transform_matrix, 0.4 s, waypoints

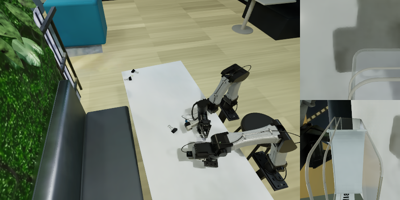R 318 13 110, 28 95 -16, -7 -15 -99, 42. L 364 134 93, -6 -16 -99, -32 -93 17, 2. Camera 727 422 979, -14 -66 -74, -98 22 -1
right matrix: 0.956 -0.070 0.284 0.318 -0.291 -0.147 0.945 0.013 -0.024 -0.987 -0.161 0.110; gripper: 0.042
left matrix: 0.946 -0.317 -0.060 0.364 -0.323 -0.933 -0.156 0.134 -0.006 0.167 -0.986 0.093; gripper: 0.002

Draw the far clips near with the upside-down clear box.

right matrix: 0.947 -0.068 0.314 0.325 -0.321 -0.147 0.936 0.011 -0.018 -0.987 -0.161 0.112; gripper: 0.000
left matrix: 0.946 -0.317 -0.059 0.361 -0.323 -0.933 -0.159 0.133 -0.005 0.170 -0.985 0.093; gripper: 0.026
